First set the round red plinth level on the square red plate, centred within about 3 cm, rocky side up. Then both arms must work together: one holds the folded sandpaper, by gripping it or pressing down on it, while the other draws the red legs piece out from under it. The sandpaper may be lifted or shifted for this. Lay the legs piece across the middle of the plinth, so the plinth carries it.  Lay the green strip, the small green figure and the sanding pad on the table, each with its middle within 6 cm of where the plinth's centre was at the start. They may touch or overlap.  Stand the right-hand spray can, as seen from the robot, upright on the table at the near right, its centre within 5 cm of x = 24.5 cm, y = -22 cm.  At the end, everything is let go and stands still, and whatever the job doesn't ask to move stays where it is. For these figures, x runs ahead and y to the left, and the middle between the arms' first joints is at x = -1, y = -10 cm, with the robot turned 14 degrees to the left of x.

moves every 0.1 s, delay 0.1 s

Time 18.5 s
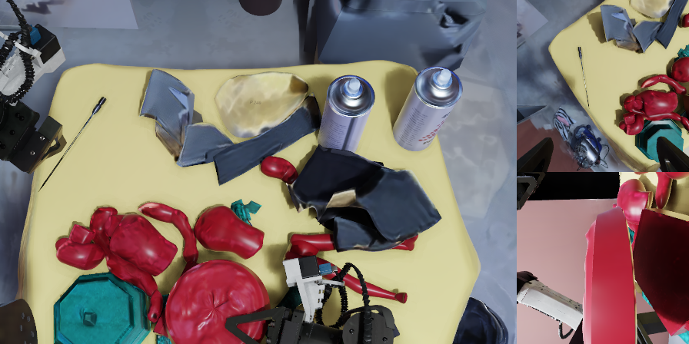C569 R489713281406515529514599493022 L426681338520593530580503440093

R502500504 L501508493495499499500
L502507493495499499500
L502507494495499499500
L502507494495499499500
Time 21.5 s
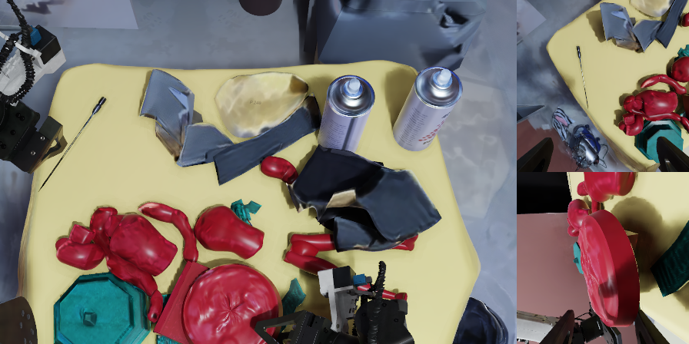C569 R501720278417546532543589484055 L426683338520594529580501440093

R502497489497494498500 L502501493497500499500
R500497490497495499500 L502501493497500499500
R498498490497495499500 L502501493497500499500
R498498491497495500500 L502501493497500499500
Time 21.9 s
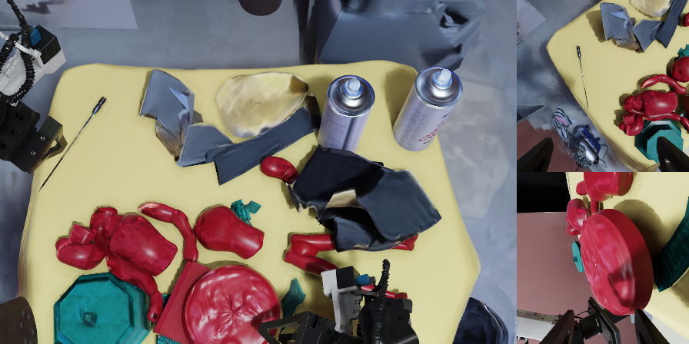C569 R502720278418547531544588484055 L426683338520594529580501440093

R498498491497495500500 L502501493497500499500
R498498491497495500500 L502501493497500499500
R499498492497496499500 L502501493497500499500
R500500493498497499500 L502501493497500499500
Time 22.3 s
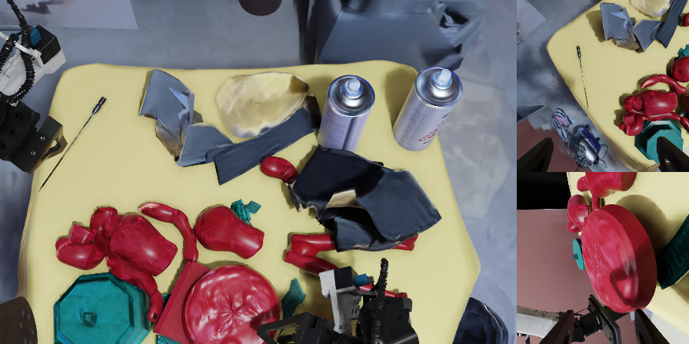C569 R501719277416547529544588485055 L426683338520594529580501440093

R501502495498499499500 L502501493497500499500
R501504496 L502501493497500499500
R501504498 L502501493497500499500
R500502499 L502501493497500499500
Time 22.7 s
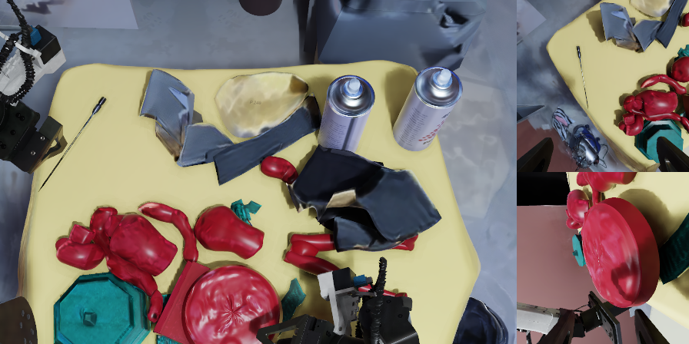C569 R501719276416548527545588484055 L426683338520594529580501440093

R500502499 L502501493497500499500
L502501493497500499500
L502501493497500499500
L502502493497500499500
L502501493497500499500
L502501493497500499500
L502502493497500499500
L502502493497500499500
L502502493497500499500
L502501493497500499500
L502501493
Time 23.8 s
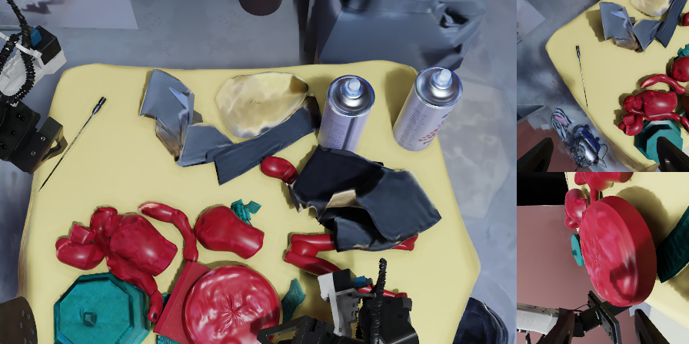C569 R501720276417548527545588483055 L426683338520594528580501440093

L501500493
R500499502 L501500494
R500499502 L501499494
R500499502 L502499494
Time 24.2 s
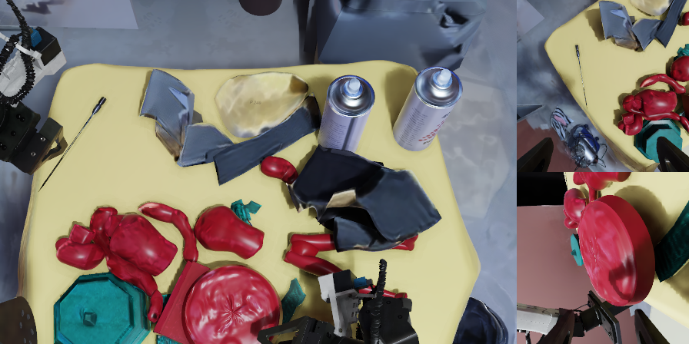C569 R501720276417548527545588483055 L426683338520594528580500440093

L502499494
L502499494
L502499494
L502499494
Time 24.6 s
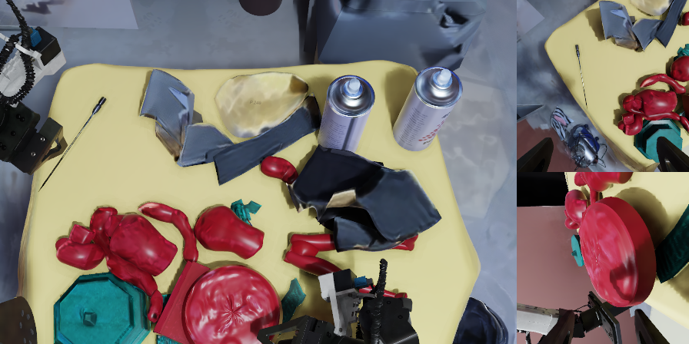C569 R501719276417548527545588483055 L426683338520594528580500440093

L502499494
R506501509500497500500 L502499494
R512502517500495500500 L502499494
R511502521499493500500 L502499494
R505499519500489501500 L502500494
R493498508500489502500 L502501493
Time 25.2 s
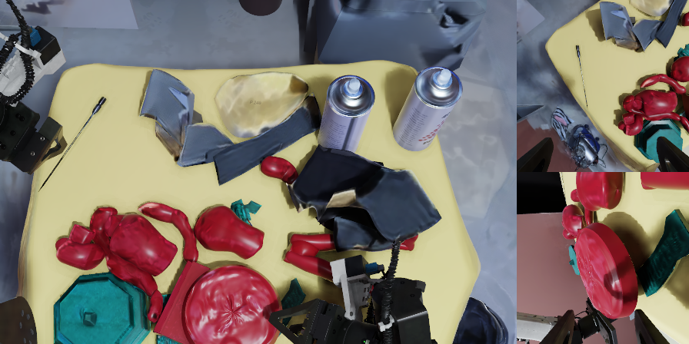C569 R506721284417549527546587484055 L426683338520594528580501440093

R486500500499490502500 L502501493
R483500495498493502500 L502501493
R480497497500494502500 L502502494497500500500
R479494501500495502500 L502503494497500500500
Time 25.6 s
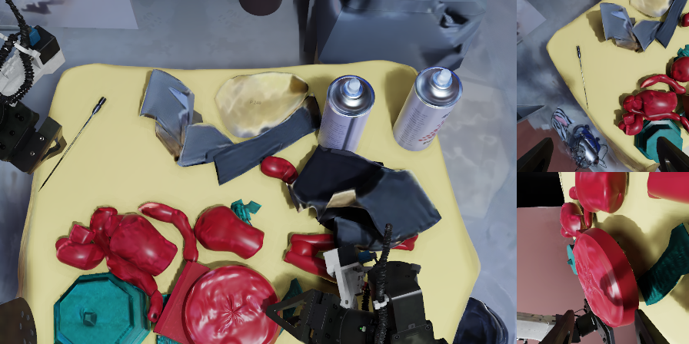C569 R503722283416549523547587485055 L426683338520594529580501440093

R480495505500497502500 L502503494497500500500
R482495507 L502503494497500500500
R482496507 L502505494496500499500
R490495506 L501506495496500499500
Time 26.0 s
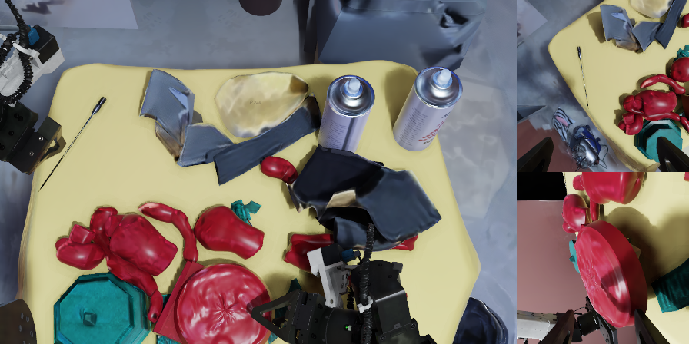C569 R499722283415549521547587486055 L426681338520593530580502440093

R497494505 L501507495496500499500
R502494504 L501507495496500499500
R505493503 L501506495496500499500
R506492502 L501503497
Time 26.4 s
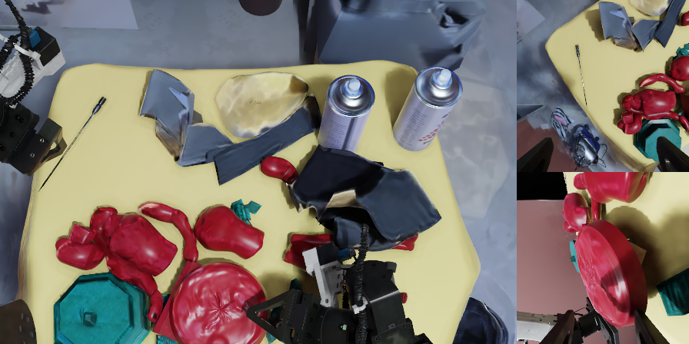C569 R498722284415549521546587486055 L426683337520594528580501440093

R508492501 L501502497
R505492498 L501502497
R502493497500497501500 L501502497
R499494496499496501500 L501502496
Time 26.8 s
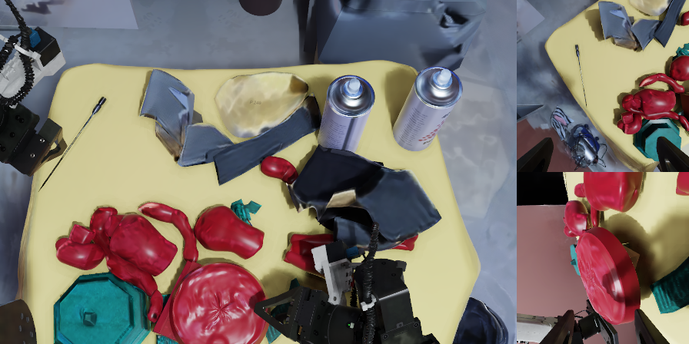C569 R501721285416549524547587485055 L426682337520594528580501440093

R499495496499496501500 L501503496
R499495496499496501500 L501504496497500500500
R499495497499496501500 L501504496497500500500
R499494498500497501500 L501504496497500499500
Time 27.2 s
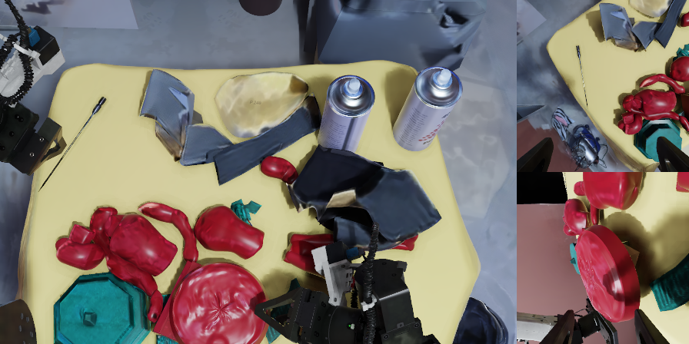C569 R501721284416549522547587485055 L426682337520594529580501440093

R499495500 L500504495497500499500
R499497499 L501504495497500500500
L501504495497500499500
L501504496497500499500
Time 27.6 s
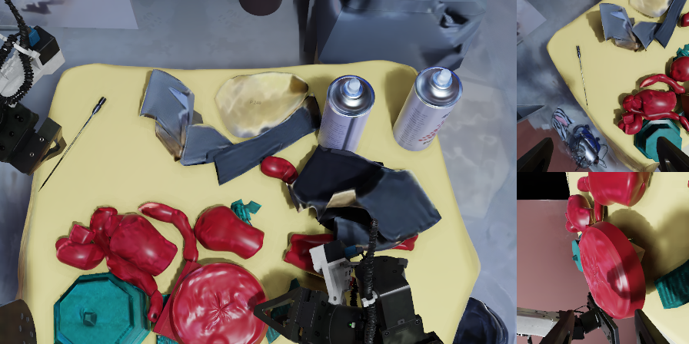C569 R500720284415548521547587486055 L426682337520594529580501440093

L501504495497500499500
L501504495497500499500
L501503495497500500500
L502503495
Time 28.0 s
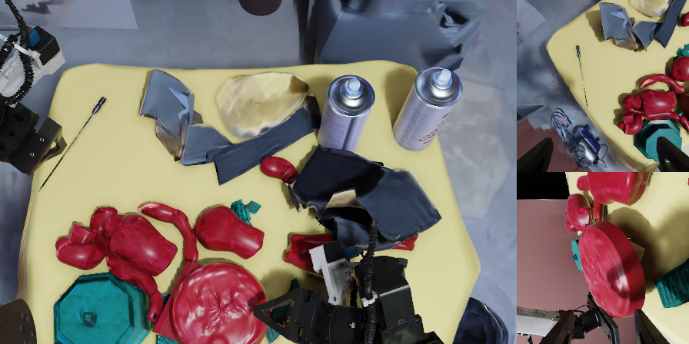C569 R501719284415549521547587486055 L426682337520594529580501440093

R511487501 L501503495497500500500
R522475502 L501503495497500500500
R541468503500504501500 L500502495
R553471500498507502500 L501503495
R567491496493514503500 L515509489496506501491
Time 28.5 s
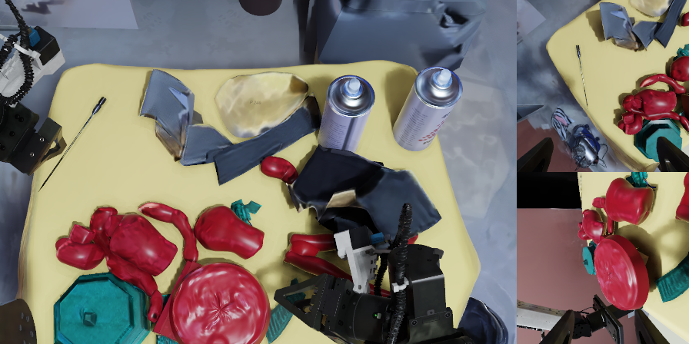C569 R512708289416545531544589489055 L426683338520594528580501440093

R573504494491518504500 L531515483496513503491
R576510495490520506500 L552520477497523507480
R575510496492521507500 L565510482506532510485
R570512504494522508500 L570504491515537511477
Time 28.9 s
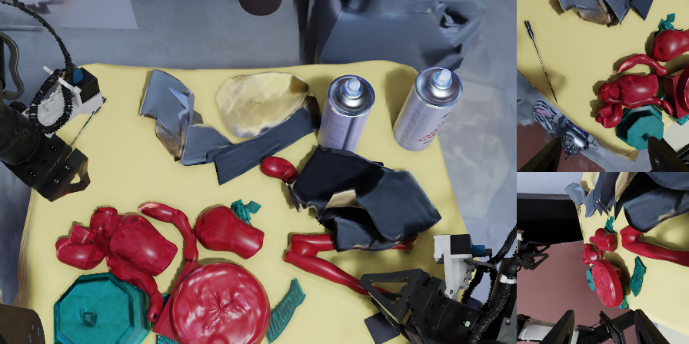C569 R545707292429544555534590471055 L444697320521598498565484425067

R565516512495522509500 L568506503521538510484
R550524523497518512494 L566513512523538509476
R541527535501515513494 L567518517523538507484
R528530547504513513490 L570520518522538505477
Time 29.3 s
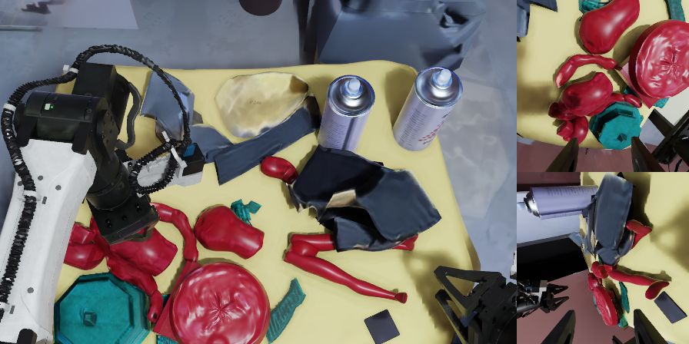C569 R561714297438541567519590462050 L464704309512599487535484408040

R522533552506513513493 L574520517522538503484
R514531547505512512493 L577521516521537502477
R509524542506510510500 L580526515518537501484
R504510528506507506500 L578534515516532500482
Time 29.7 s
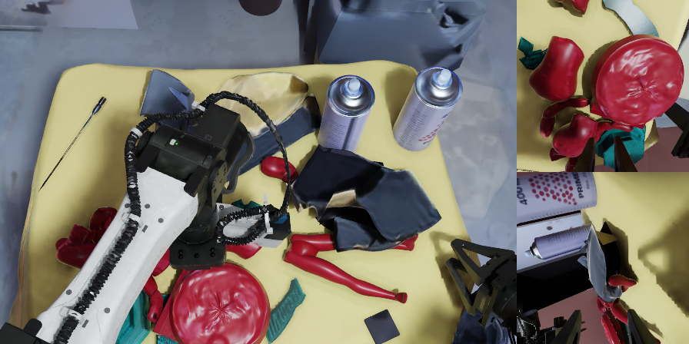C569 R569725310443533575503592462041 L485711300499599487495487401010

R501503516505505503500 L576540516514528498490
R499501506502503501500 L565534522516518494500
R496506501 L556528526517509491500
R494510498497501502500 L543515532518504489500
